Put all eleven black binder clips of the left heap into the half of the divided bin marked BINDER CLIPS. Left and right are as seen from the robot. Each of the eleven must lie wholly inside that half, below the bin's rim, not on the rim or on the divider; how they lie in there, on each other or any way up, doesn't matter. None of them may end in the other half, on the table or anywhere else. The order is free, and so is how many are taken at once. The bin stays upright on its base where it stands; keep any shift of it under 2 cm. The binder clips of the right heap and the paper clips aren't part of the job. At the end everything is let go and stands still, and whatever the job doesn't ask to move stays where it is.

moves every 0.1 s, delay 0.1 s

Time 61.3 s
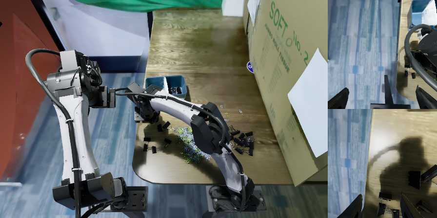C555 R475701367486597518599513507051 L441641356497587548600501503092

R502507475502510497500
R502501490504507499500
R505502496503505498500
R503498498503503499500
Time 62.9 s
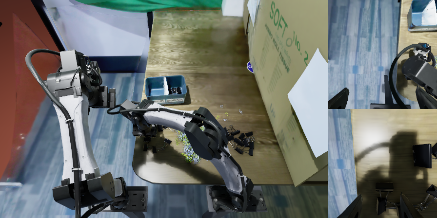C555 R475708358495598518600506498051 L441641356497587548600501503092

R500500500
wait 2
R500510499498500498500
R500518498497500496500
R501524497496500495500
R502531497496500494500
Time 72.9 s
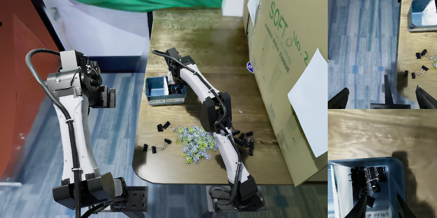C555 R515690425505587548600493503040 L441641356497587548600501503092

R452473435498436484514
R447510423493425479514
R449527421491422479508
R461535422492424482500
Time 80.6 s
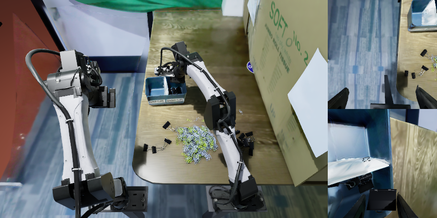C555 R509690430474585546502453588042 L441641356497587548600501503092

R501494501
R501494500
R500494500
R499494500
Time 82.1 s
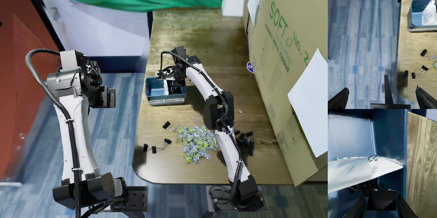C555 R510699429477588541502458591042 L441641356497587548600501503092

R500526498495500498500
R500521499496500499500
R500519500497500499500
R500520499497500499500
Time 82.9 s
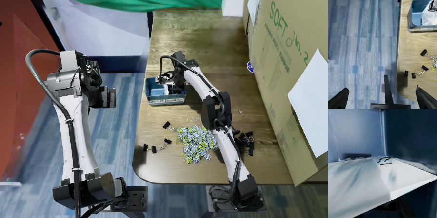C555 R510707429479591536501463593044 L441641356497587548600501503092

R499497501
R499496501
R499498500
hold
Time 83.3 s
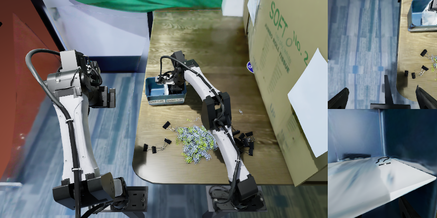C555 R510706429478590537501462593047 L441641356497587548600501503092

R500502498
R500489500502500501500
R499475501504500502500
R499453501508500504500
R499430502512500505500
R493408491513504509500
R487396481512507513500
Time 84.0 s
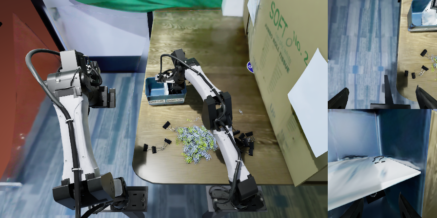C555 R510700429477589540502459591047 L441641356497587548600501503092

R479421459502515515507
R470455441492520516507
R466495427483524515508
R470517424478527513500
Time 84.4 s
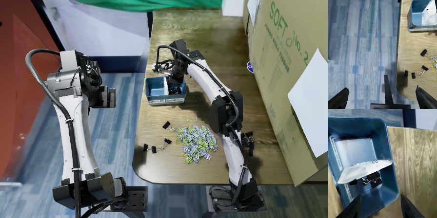C555 R504681418472585544518459590054 L441641356497587548600501503092

R482530425476530509500
R490531428478531507500
R496531434481530504500
R500530438483528501500
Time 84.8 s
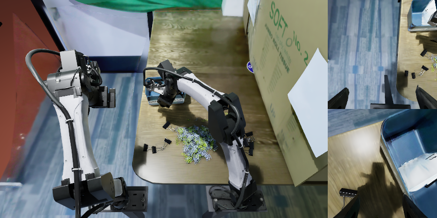C555 R497696393477594525543486589057 L441641356497587548600501503092

R501521456489522500500
R502512472493516500500
R501504486498510500500
R501502492499506500500
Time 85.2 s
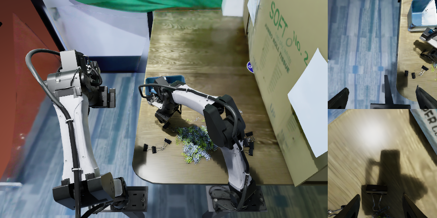C555 R497707379484598514559499580057 L441641356497587548600501503092

R500500493501503500500
R499499494
R499498493
R499497494
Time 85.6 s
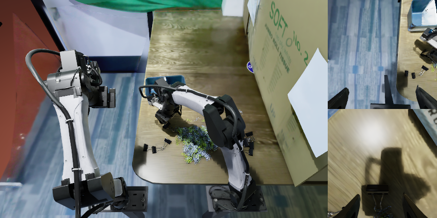C555 R498708379484598513562499578057 L441641356497587548600501503092

R499497494
R499497494
R498494496
R498491499
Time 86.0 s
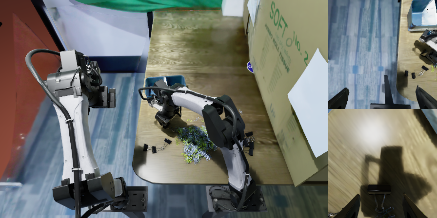C555 R498710377485598513562499578057 L441641356497587548600501503092

R499490501
R500493501
R500497500
hold
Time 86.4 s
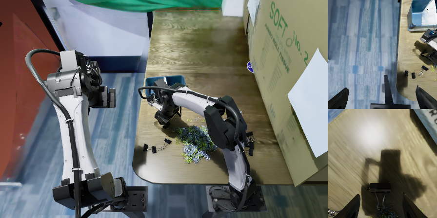C555 R497707377484598515563498578057 L441641356497587548600501503092

R500502500
R500502500
R500502500
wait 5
R501510498497500498500
R502518497496500497500
R503524496494500496500
R504530495493500495500
R504531495493500495500
R504528495494500495500
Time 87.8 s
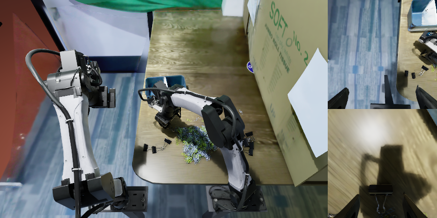C555 R498711376486598512563499578057 L441641356497587548600501503092

R503520496495500497500
R502515497496500498500
R501511498497500498500
R502511498497500498500
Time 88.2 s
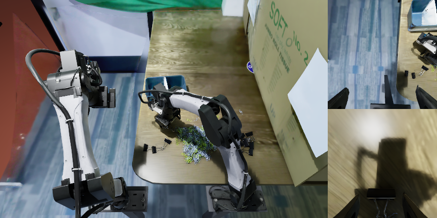C555 R498715376488599510563500578057 L441641356497587548600501503092

R501511498497500498500
R501510498497500498500
R500508499
R499502502
R498498503
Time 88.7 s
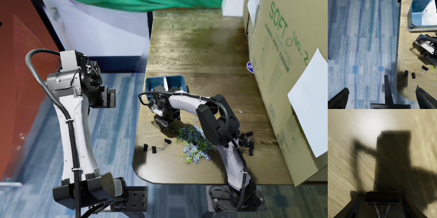C555 R499718375490599507563501578057 L441641356497587548600501503092

R499499502
hold
hold
hold
R500500500500500500460
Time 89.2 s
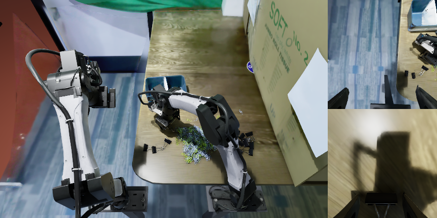C555 R499718376490599508563500578057 L441641356497587548600501503092

R500500500500500500460
R500500500500500500480
R500500500500500500486
R500500500500500500486
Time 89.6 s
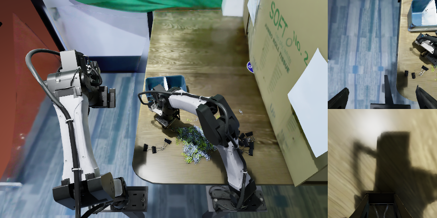C555 R499718376490599507563500578031 L441641356497587548600501503092

R500500500500500500486
R498488503503500502490
R496476505505500504490
R494453509510499508490
R492431513514499512490
R491411528520492513490
R490404540524486513490
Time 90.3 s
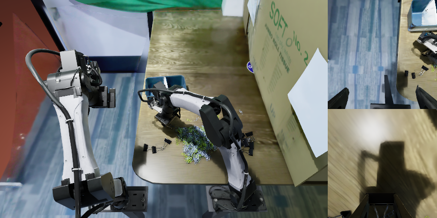C555 R497709377486598513562499578031 L441641356497587548600501503092

R495415556526477508490
R505427563527472503490
R511443567527468497490
R514464566525466491490
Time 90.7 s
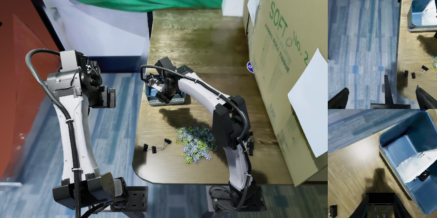C555 R496682396472589536548480586031 L441641356497587548600501503092

R518489563522465485490
R521499561521464482490
R522514554517467482490
R521524547514469483490
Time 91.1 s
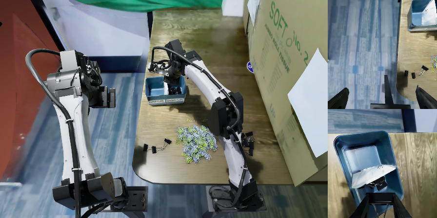C555 R503677419471583547517456588031 L441641356497587548600501503092

R513532528506477487490
R507536513500484490490
R501522504499490495490
R498506502501493499490
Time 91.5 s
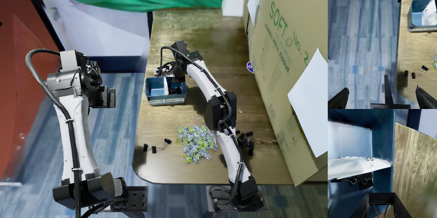C555 R508689428474586544493452588031 L441641356497587548600501503092

R499495501502496501490
R499493501502497501490
R499493501502498501490
R499493501
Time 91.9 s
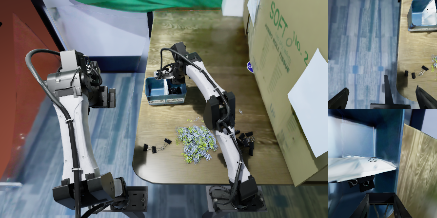C555 R508691428474586543489453588031 L441641356497587548600501503092

R499493501
R500494500
R501495500
R502496500
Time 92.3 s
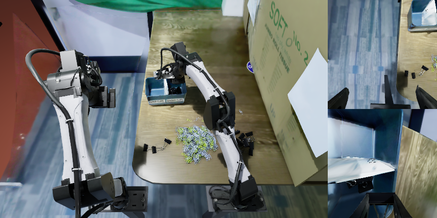C555 R507690428473586544488452587031 L441641356497587548600501503092

R502496499
R502495499
R502494499
R501494500
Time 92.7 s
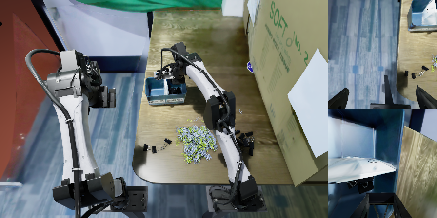C555 R507691428473586543488452587031 L441641356497587548600501503092

R501493500
R500494500
R500497500
hold
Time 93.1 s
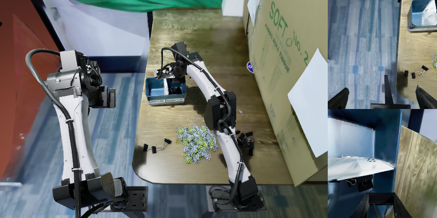C555 R508689428472585544488451587031 L441641356497587548600501503092

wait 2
R500510501498500500490
R500519501496500499490
R501528501495500498490
R501537501493500498490
R500546500492500497505
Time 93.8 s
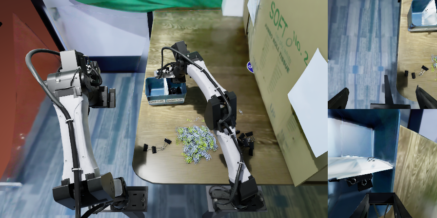C555 R508689428472585544488451587031 L441641356497587548600501503092

R500553499491500496500
R500552498491500496507
R500549497491500497500
R500542498493500497500
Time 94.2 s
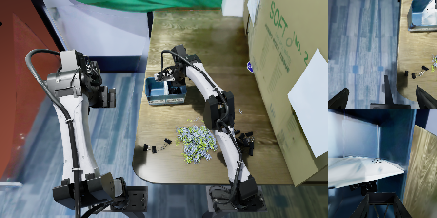C555 R508696428474588540488456589031 L441641356497587548600501503092

R500534498494500498500
R500530498495500498500
R500529498495500498500
R500530498494500498500
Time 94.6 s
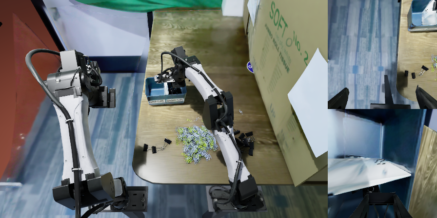C555 R508698428474588539487457589031 L441641356497587548600501503092

R500530497494500498500
R500526498495500498500
R500513498
R500501499500500500514
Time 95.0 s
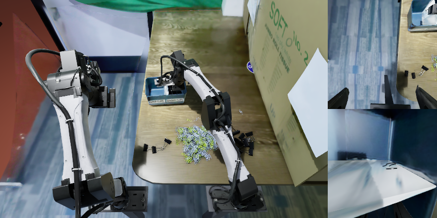C555 R508706427476591535487461591032 L441641356497587548600501503092

R499496501501500501514
R499496500501500501508
R499496500
R500496500
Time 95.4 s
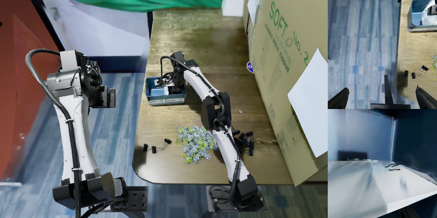C555 R508707427476591535486462591044 L441641356497587548600501503092

R500496499
R499481501503500501500
R499466503506500502500
R498442504510500504500
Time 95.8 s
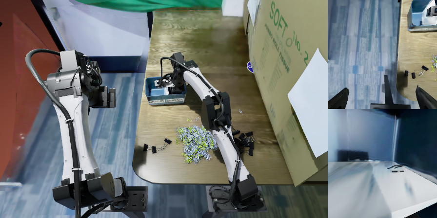C555 R508708427476591534486462592044 L441641356497587548600501503092

R498420504514500506500
R492409490515495505500
R487410474513491503500
R479442450507482497505
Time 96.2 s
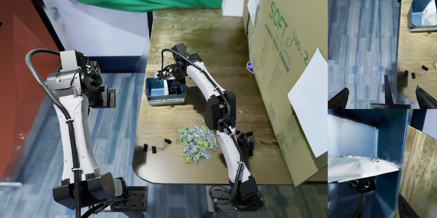C555 R508688427472585544488452587044 L441641356497587548600501503092

R469474430501474492505
R466505417496469488506
R471518415495467486500
R482525417494468486500
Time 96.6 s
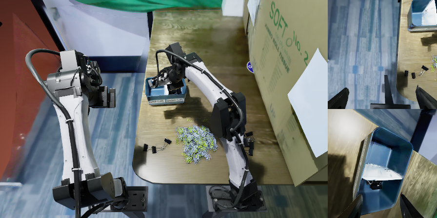C555 R500680405469588535464455582051 L441641356497587548600501503092

R490525420495469487500
R497529423494470488500
R501532424493470488500
R505534430492472489500
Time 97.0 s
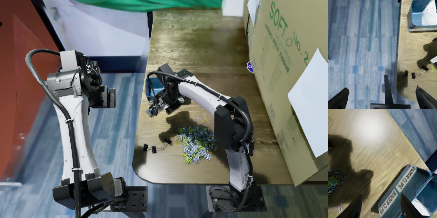C555 R497692378475596515435472571052 L441641356497587548600501503092

R508534435492474490500
R507526454494480493500
R504518471496486495500
R501512486498491497500
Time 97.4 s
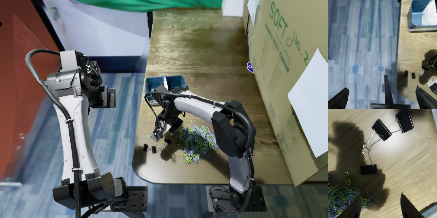C555 R500704359484599498419488557052 L441641356497587548600501503092

R500512490498494498500
R499510493498495498500
R499508493498496498500
R498507494499496498500
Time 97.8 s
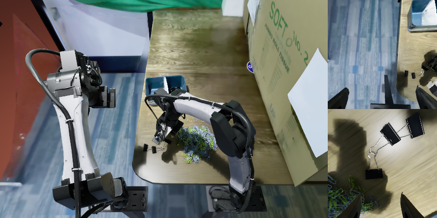C555 R501706357486599497417490555052 L441641356497587548600501503092

R498507494499496498500
R498507494499496498500
R499507494498497498500
R500507496498497498500
R501506497
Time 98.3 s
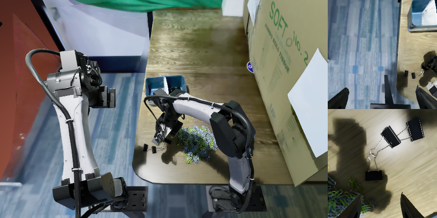C555 R500706357486599497416490553052 L441641356497587548600501503092

R500505498
hold
hold
hold
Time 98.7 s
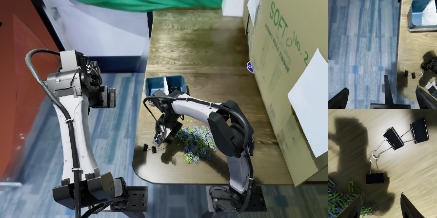C555 R500707356487599495415491551052 L441641356497587548600501503092

hold
R501507498499500499500
R503516496497500497500
R504522495495500496500
R506524493494500495500
R506522493495500495500
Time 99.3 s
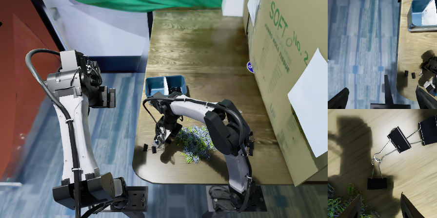C555 R501712355490599492414496552052 L441641356497587548600501503092

R505519494496501496500
R504513495497501497500
R503508496
R502504498
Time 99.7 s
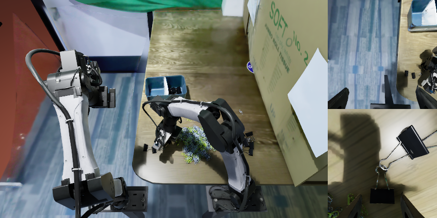C555 R502717354494599487414501552052 L441641356497587548600501503092

R501502499
R501502499
R501502499
R502502499
R502502498
R501501499
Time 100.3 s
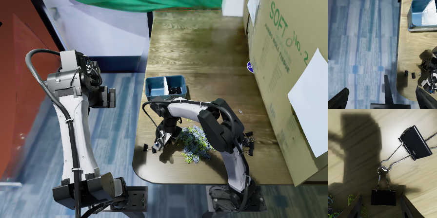C555 R502718353495599487414502552052 L441641356497587548600501503092

hold
hold
hold
R500500500500500500464
R500500500500500500464
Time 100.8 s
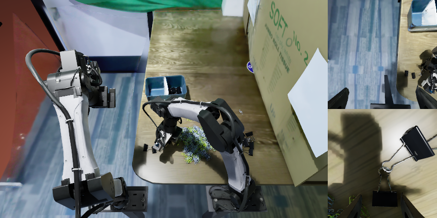C555 R502718353495599486414503552043 L441641356497587548600501503092

R500500500500500500483
R500500500500500500486
R500500500500500500486
R500500500500500500486
R498488503503500503490
R495476505506500506490
R492453511511501510490
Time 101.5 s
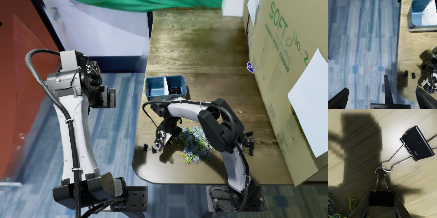C555 R502718353495599486415502552031 L441641356497587548600501503092

R488431516516501515490
R485418535520508517490
R485417551522515517490
R488426569520523514490
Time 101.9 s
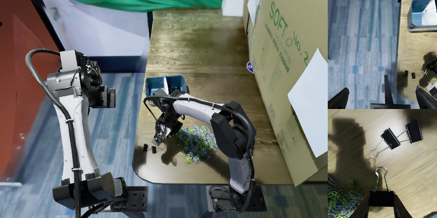C555 R498702358483599500417486553031 L441641356497587548600501503092

R497433580518529511490
R505442587517534510490
R512458587513536508490
R521472586510538507490
